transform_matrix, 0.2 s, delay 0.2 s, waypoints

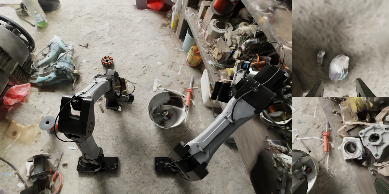R 228 -361 330, 58 -15 -80, -27 -96 -1, 92. L 306 129 47, -1 -7 -100, -100 -7 1, 46. Camera -93 -34 858, 49 -1 -87, 1 -100 2
right matrix: 0.773 -0.266 0.575 0.228 -0.218 -0.964 -0.152 -0.361 0.595 -0.008 -0.804 0.330; gripper: 0.092
left matrix: 0.071 -0.997 -0.008 0.306 -0.995 -0.070 -0.070 0.129 0.069 0.013 -0.998 0.047; gripper: 0.046

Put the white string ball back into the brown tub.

right matrix: 0.779 -0.255 0.573 0.228 -0.212 -0.967 -0.141 -0.361 0.590 -0.011 -0.807 0.330
left matrix: 0.056 -0.998 -0.024 0.304 -0.996 -0.054 -0.077 0.128 0.075 0.028 -0.997 0.015
